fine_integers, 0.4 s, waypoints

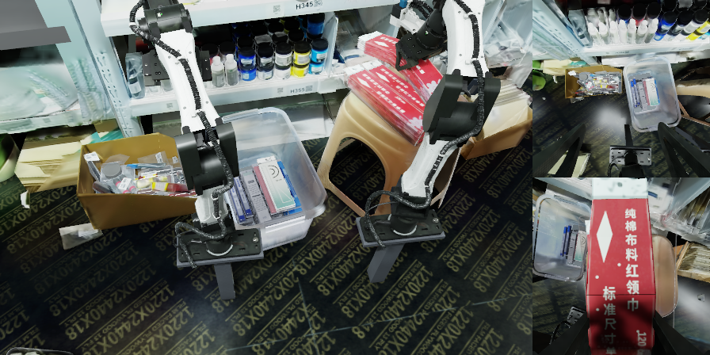R 299 -272 590, 33 12 -94, 41 -91 3, 56. L 274 277 612, 48 2 -88, 2 -100 -1, 94. Camera -499 177 1250, 59 -7 -80, -12 -99 0
29867,-27248,58972,-29782,-6525,-5442,5635,27393,27745,61176,-30329,-323,-7676,9400

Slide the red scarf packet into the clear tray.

30942,-31578,57646,-29349,-6955,-5139,4999,27386,27742,61179,-30330,-322,-7675,9400
